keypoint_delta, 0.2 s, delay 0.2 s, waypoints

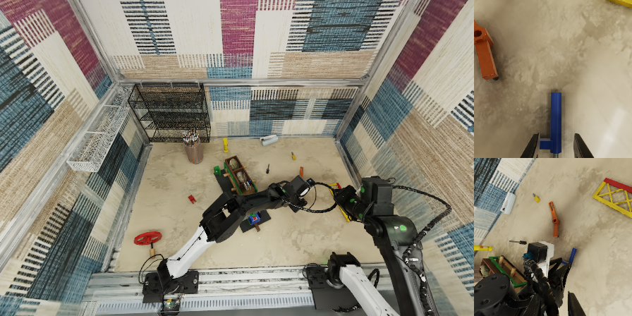R 355 633 340, -2 68 74, 66 56 -50, 24. L 277 843 424, 52 79 31, 53 -1 -85, 30. Camera 889, 0 78 63, 100 0 0

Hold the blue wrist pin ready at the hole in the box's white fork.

R499500500498498502503503497 L506514503499501500499501500
